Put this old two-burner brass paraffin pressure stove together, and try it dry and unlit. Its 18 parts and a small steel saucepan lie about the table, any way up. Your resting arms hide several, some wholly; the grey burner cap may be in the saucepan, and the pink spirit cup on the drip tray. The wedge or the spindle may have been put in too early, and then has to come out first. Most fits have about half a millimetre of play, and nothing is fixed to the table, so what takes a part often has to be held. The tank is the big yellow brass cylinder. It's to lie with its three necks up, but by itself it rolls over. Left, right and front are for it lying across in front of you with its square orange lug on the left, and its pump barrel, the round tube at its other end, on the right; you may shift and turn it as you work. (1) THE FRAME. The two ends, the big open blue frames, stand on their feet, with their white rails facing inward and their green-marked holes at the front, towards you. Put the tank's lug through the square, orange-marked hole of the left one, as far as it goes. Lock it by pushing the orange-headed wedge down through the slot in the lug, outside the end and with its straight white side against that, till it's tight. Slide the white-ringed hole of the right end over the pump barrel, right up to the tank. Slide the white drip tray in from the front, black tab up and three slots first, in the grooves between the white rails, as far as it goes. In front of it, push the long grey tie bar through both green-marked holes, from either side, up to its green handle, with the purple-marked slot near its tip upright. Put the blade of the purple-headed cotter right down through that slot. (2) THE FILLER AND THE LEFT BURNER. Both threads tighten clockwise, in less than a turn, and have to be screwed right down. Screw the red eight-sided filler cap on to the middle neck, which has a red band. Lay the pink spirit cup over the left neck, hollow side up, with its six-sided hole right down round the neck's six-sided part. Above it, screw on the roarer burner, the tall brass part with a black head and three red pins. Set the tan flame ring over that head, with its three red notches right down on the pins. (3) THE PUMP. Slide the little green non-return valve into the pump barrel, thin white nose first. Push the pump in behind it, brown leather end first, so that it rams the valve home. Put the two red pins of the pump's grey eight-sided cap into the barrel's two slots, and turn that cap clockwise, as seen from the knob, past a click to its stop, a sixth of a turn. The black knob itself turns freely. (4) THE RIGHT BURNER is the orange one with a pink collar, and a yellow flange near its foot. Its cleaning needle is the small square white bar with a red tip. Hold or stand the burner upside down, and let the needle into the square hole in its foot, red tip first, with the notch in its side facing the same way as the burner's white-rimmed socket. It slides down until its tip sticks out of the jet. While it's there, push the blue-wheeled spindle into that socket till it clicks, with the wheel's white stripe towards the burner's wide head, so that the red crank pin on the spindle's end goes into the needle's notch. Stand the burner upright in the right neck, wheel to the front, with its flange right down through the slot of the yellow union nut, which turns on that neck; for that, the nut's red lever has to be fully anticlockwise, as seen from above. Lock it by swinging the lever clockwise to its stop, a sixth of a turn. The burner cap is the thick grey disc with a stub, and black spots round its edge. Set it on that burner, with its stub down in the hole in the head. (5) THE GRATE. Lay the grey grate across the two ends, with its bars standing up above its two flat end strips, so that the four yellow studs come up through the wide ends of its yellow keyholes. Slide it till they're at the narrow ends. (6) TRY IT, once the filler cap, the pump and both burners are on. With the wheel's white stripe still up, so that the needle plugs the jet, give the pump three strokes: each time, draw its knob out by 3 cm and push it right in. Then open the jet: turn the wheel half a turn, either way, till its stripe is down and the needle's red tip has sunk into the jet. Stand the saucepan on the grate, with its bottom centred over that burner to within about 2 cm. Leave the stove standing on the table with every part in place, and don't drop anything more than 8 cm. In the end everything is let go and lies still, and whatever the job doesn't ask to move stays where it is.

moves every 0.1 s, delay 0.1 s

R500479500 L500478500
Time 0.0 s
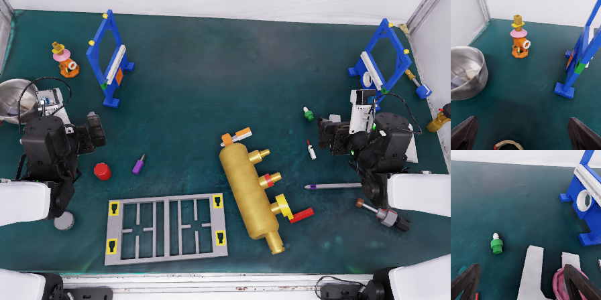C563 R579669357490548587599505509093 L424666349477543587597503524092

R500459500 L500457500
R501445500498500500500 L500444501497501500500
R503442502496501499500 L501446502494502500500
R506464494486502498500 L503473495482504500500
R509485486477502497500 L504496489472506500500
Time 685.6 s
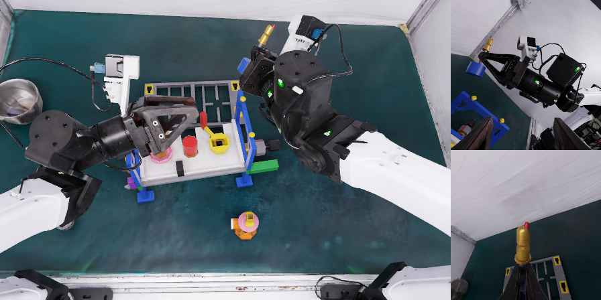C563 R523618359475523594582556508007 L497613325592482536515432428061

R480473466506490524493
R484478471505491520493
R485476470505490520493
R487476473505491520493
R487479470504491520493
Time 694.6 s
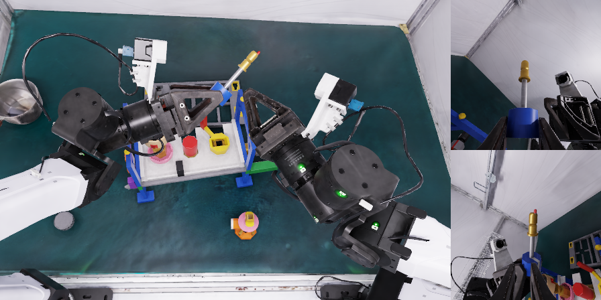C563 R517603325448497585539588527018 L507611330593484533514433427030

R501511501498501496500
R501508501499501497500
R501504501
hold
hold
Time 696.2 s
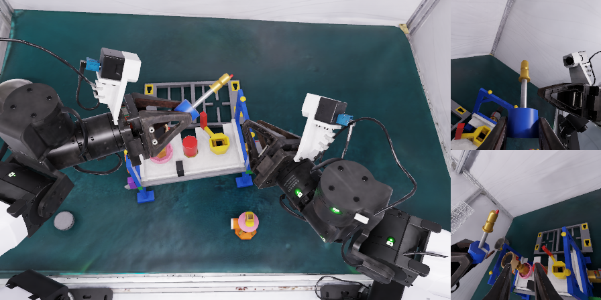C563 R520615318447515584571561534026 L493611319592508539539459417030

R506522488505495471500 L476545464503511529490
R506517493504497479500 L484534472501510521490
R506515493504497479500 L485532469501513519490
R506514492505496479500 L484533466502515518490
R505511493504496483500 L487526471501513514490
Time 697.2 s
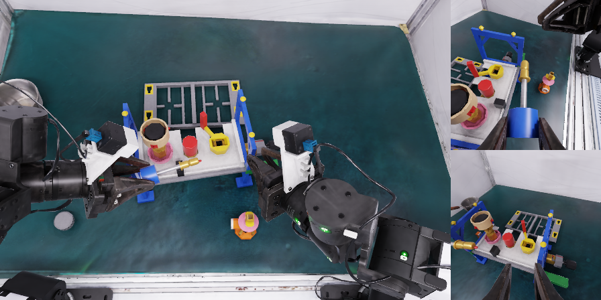C563 R522626311449534579586513549026 L479632302585547525532492406030

R505506495504496484500 L493526473501519503490
R505504495504496485500 L495532473500520500490
R505503495504496485500 L496538473499520498490
R504501495505495486500 L496541473499520497490
R504501494506494483500 L499526476498516495490
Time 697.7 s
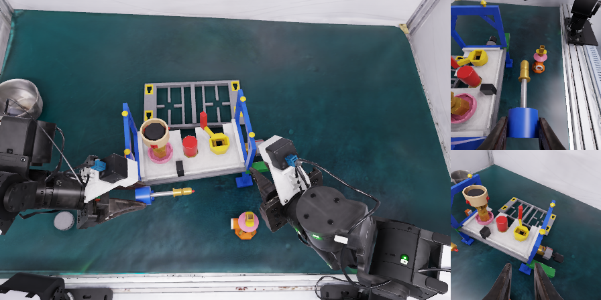C563 R524631308452542577583492555026 L475645298584554512513501401030

R504500493507492481500 L503510481498511494490
R505501492507491479500 L505498485497507493490
R505500493507491478500 L505497486494504493490
R505501494507490478500 L504497486492503493490
R505501494507490477500 L504497486491502494490
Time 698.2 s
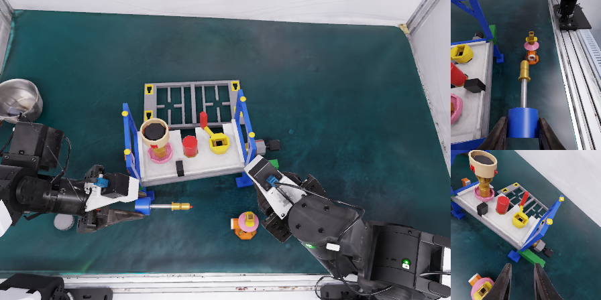C563 R526635305455549575570467563026 L474650296584554506502507400030

R505503494507490477500 L504498488491501494490
R504503493507489476500 L503498490493500496490
R504502494508489477500 L502499494495500497490
R504501495508489477500 L501499497497500499490
R504501495507488477500
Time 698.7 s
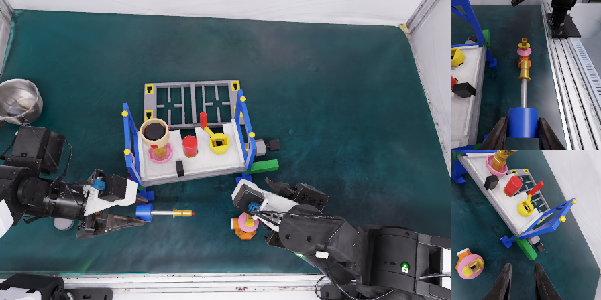C563 R528639302460556572546444569026 L475649292587550501501501400030

R503500495507488477500
R503500495507488477500
R503501495507488477500
R503501496507488477500
R503501496507488477500
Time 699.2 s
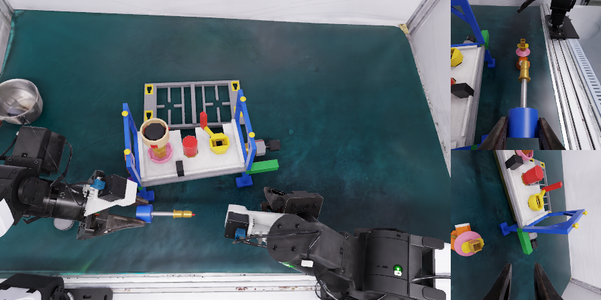C563 R529642299465562570514430569026 L475649292587549500501500400030

R502500496507487477500
R502500496506487477500
R502499497506487477500
R501500497506487477500
R501500496506486477500
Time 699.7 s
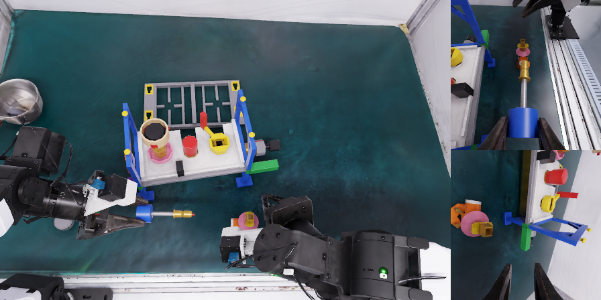C563 R529645297472567569480426564026 L475649292587549500501499400030

R501501496506486477500
R501500497506486477500
R500500497506486477500
R499500497506485477500
R499501497506485477500
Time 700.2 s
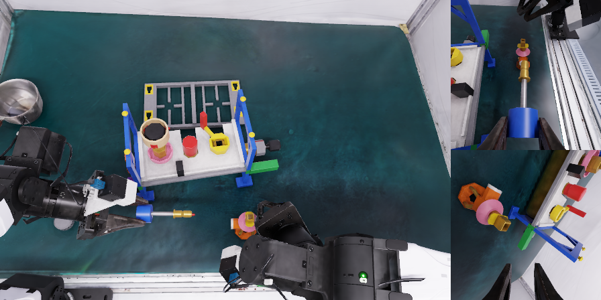C563 R528647294478570568448432553026 L475649292587549500501499400030

R499501497506485477500
R499501497506485477500
R498501497505485477500
R498502497505485477500
R497503497505485476500
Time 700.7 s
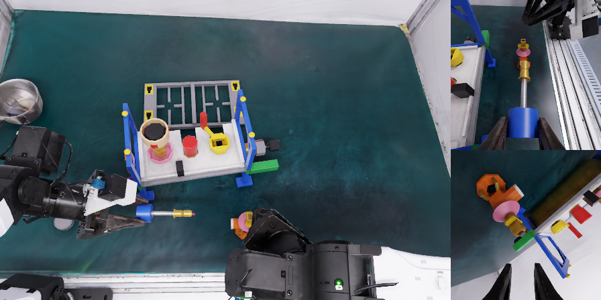C563 R527650292484571568423448536026 L475649292587549500501500400030

R497503497505485476500
R497504497505485476500
R498504498505485476500
R498504498505485476500
R498503498505486478500
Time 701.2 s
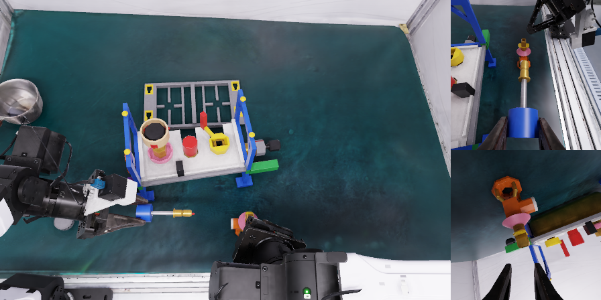C563 R524654290490572569406470517026 L475649292587550501501500400030

R499502498504489481500
R499502499504490483500
R499502499504491484500
R499502499504490483500
R500501499503492486500
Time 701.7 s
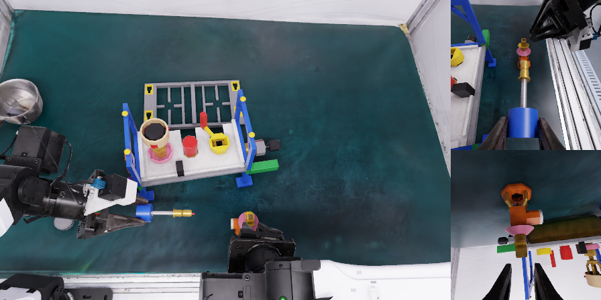C563 R523657289494571570401489502026 L475649292587550501501500400030

R502498501502495490500
R503496501502498493500
R503496502502499495500
R503496502502500495500
R504497502502500495500
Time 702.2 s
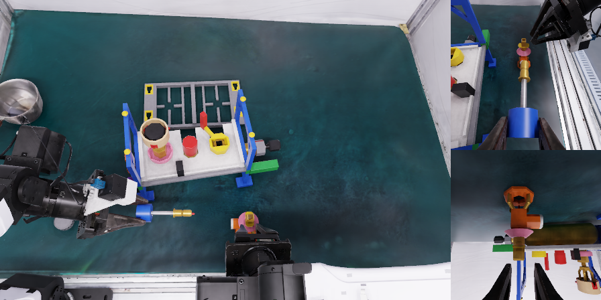C563 R522658288494571571400496496026 L475649292587550501501500400030

R503497501501500496500
R503498501
R502499500
hold
hold
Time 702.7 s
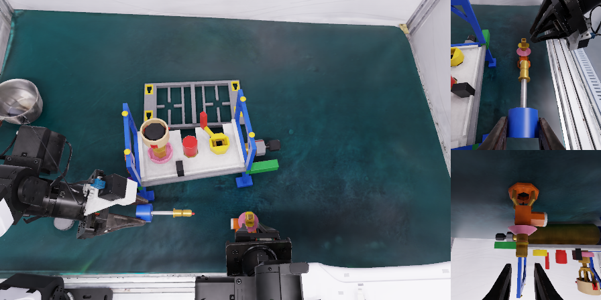C563 R523657289497570571400500496026 L475649292587550501501500400030

hold
hold
R499504505
R499508509500499501500
R498511511
R500513511499498501500
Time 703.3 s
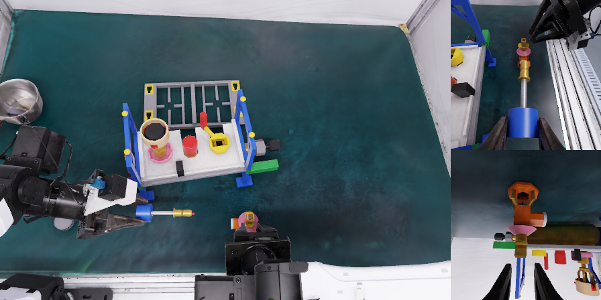C563 R522657289497570571400500495026 L475649292587550501501500400030

R500509508
R499508507
R499508506
R499509507
R500508506
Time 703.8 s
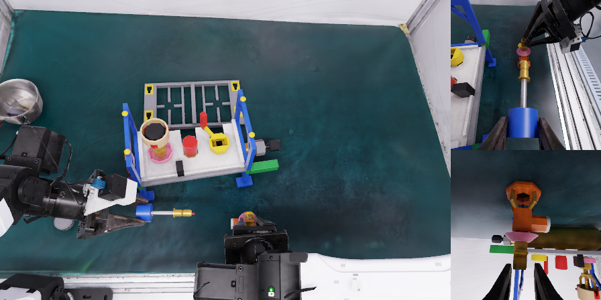C563 R522660293496570572400501493026 L475649292587550501501500400030

R500508505
R501508503
R501508502
R501507501
R501506501
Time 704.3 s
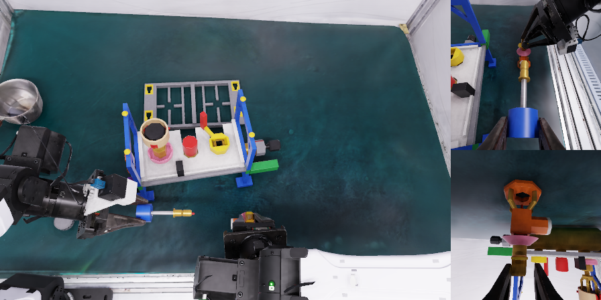C563 R522661294495569572400501493026 L475649292587550501501500400030

R502506501
R502506501
R502505500498501501493
R500502499499500501494
hold
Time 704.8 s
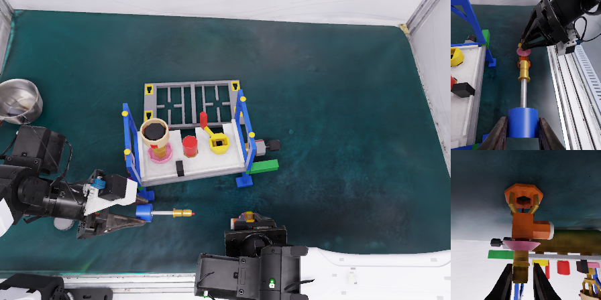C563 R522662294496570571400501493022 L475649292587550501501500400030

hold
hold
hold
R500499500500500501489
R500499500500500501489
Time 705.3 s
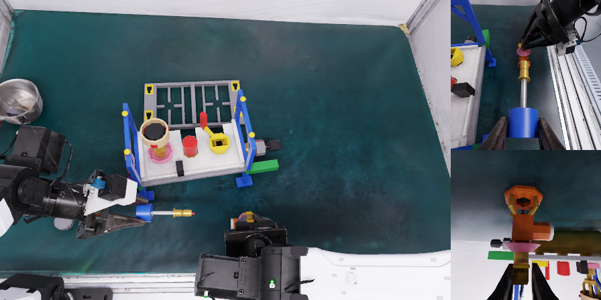C563 R522662294495570571400500493019 L475649292587550501501500400030

R500499500500500501494
R500499500500500501494
R500499500500500500494
R500499500500500500484
hold
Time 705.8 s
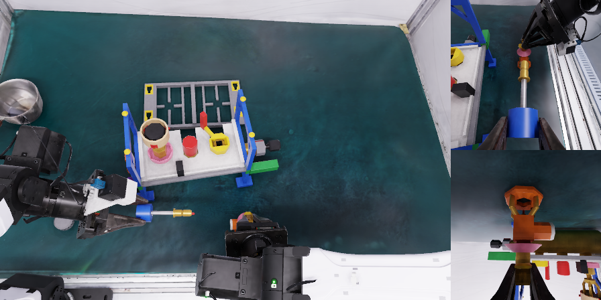C563 R522663294495571571400499493016 L475649292587550501501500400030

hold
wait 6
R497489500 L501500500
R495479500 L503500500
R486467501500501500490 L502500501
R479460501501502501490
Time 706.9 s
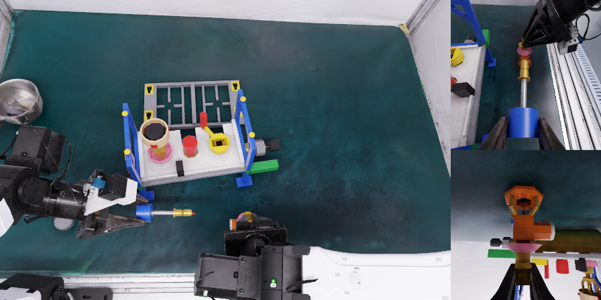C563 R521660294495571570400500493016 L475649292587550501501499400030

R477462501
R486478500501503497490
R493486500500503495490
R496487499500503495490
R493484499501502497490
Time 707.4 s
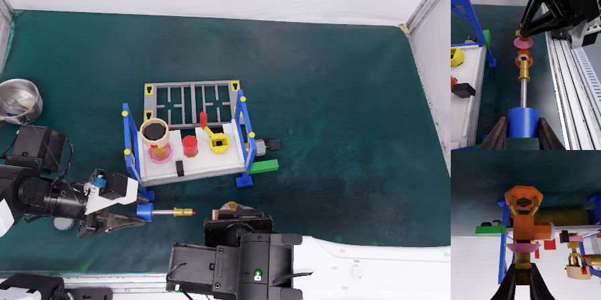C563 R513647294495572570400497495016 L475649293587550501501499400030

R492485498
R494489498
R494492498501501497490
R494493499
R494493499
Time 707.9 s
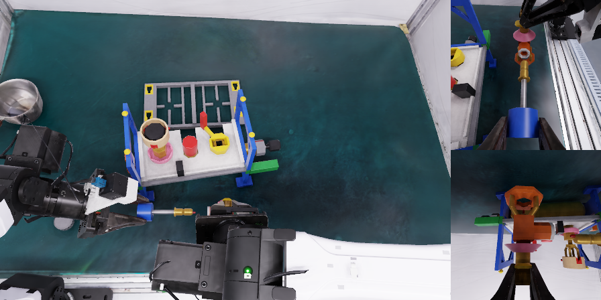C563 R510641294496572569400498497016 L475649293587550501501499400030

R494493499
R494493499
R494496499
R496499499
R497501499
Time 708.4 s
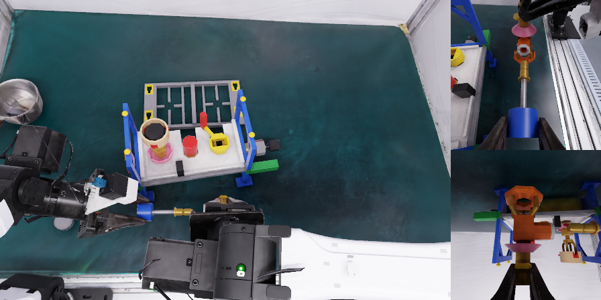C563 R509638294497572569400498497016 L475649293587550501501499400030

R497501499
R497501499
R496501499
R497500499
R498499500
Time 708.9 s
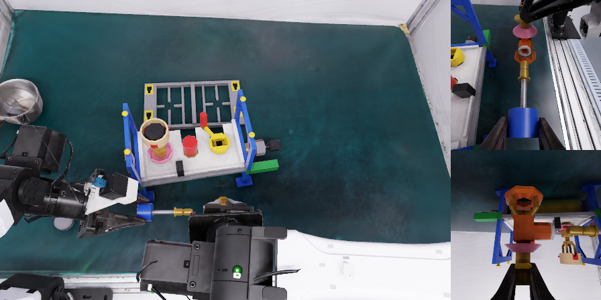C563 R509639294497572569400499497016 L475649293587550501501499400030

R500498501
R500498502
R500499502
R500499501
hold
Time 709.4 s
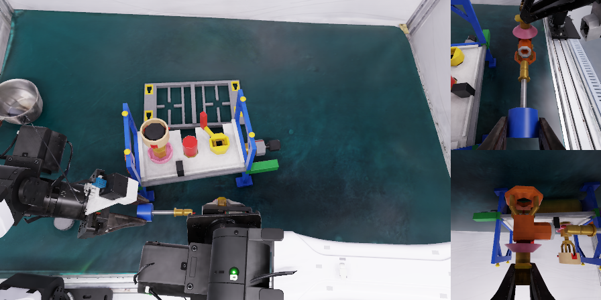C563 R508639294498572570400499497016 L475649293587550501501499400030

hold
hold
hold
L503499500
L506499501500500499490
L506499501
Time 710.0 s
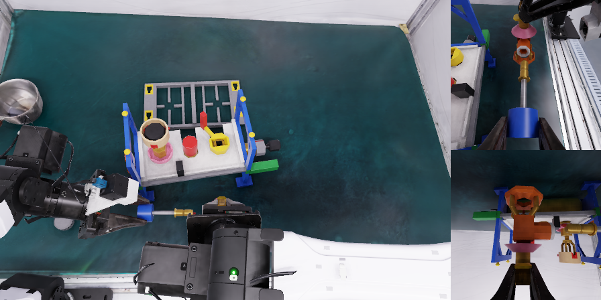C563 R508638294498571570400499497016 L476649292587550500501499400030

L506498503500500498490
L507497505
L506497504
L504498504
L502499503
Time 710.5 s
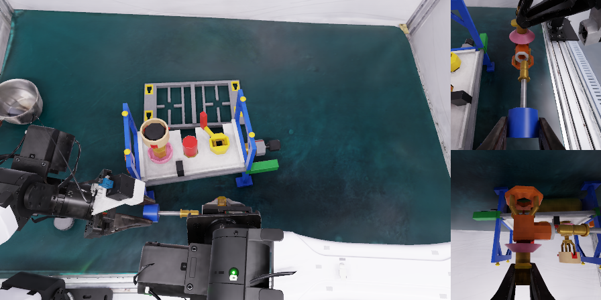C563 R508638294498571570400499497016 L478649292587549500500499400030

L501499502
L501499502
L500499502
L500499502
L500499501
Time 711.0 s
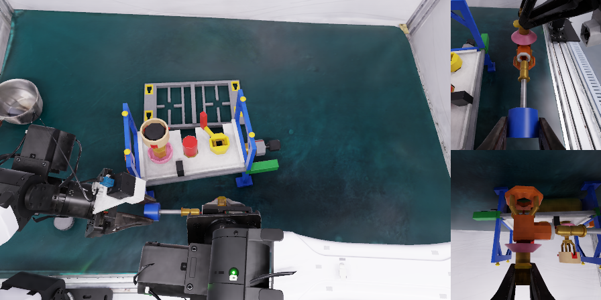C563 R508638294498571570400499497016 L478649293587549500500499400030

hold
hold
L500498501500500498490
hold
hold
L501498500
L501498500
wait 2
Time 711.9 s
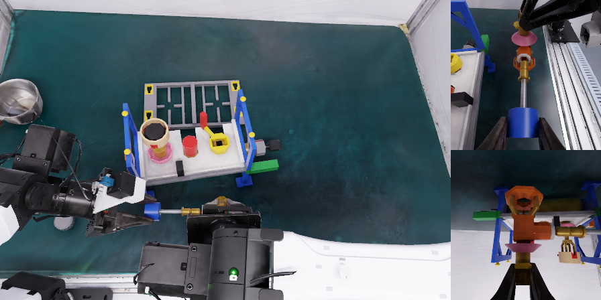C563 R508638294498571570400499497016 L479649293588548500500499400030

hold
hold
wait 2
L501501500
L503501500
L505500500
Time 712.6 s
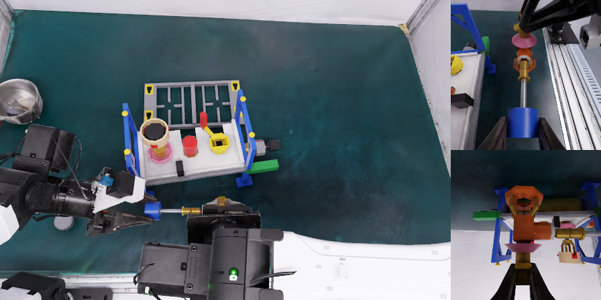C563 R508638294498571570400499497016 L479648293588547500500500400030

L506500500
L506499500
L506500500
L506499500
L506499501
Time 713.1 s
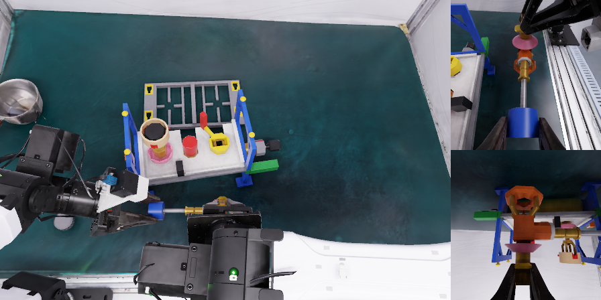C563 R509638294498571570400500497016 L481649293589546499500498400030

L506498502
L506498502502499502490
L505497502
L503498502
L501498502
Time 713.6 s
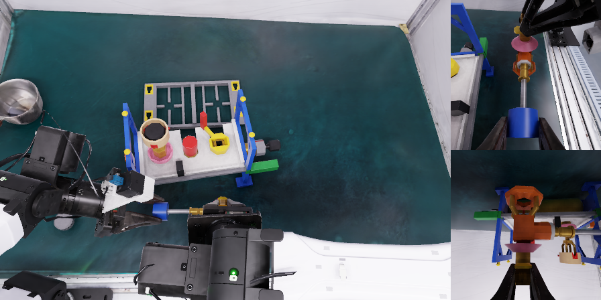C563 R509638294498571570400500497016 L482649293588547499501498400030

L501498502
L501498502
L501498502
L501499502
L500499502
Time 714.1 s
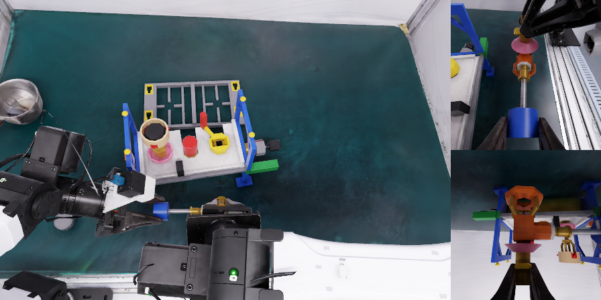C563 R508638294497571570400499497016 L483649293588548500501498400030

L500499502
L500499502
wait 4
L503499502
R500500500 L506499501
L508499501500501500490
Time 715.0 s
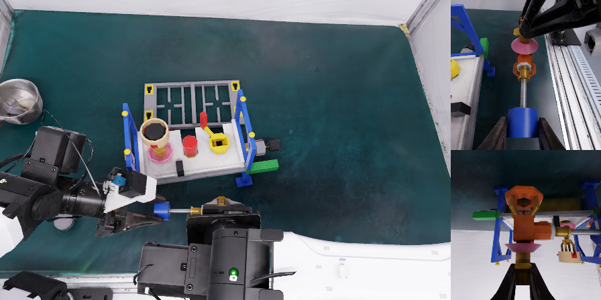C563 R508638294498571570400499497016 L483648293588548500501499400030

R498500500 L509499501
R494500500500500503490 L509498501
R492500500500499504490 L508497501
R489500500500499505490 L508496501500500497490
R487500500500498506490 L508495501500500497490
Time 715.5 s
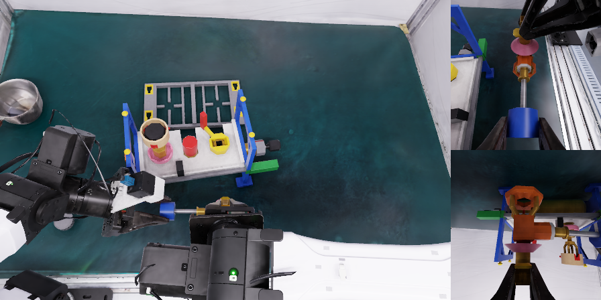C563 R510639294500571570400502497016 L485648293587550500501499400030

R486500500499498506490 L506495500501500497490
R484500499499497507490 L503493500501500497490
R481499499499497508490 L502492499501500497490
R479499498499496509490 L501491499501500497490
R480500498498497509490 L502491498501501497490
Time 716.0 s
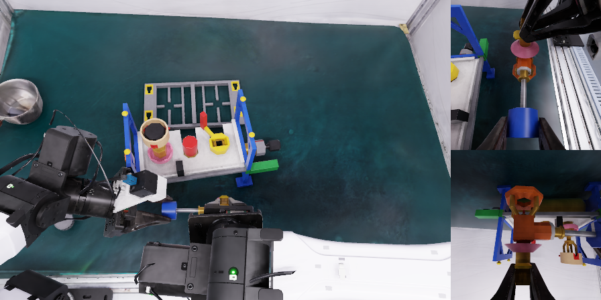C563 R509638294499570571400502496016 L486648293586550501503498400030

R480500498498497509490 L503492499501501496490
R481500498498497509490 L503492499500501496490
R481500498498497509490 L504492499500502496490
R482500497498498509490 L504492499501502496490
R482500497498498509490 L504492499501502496490
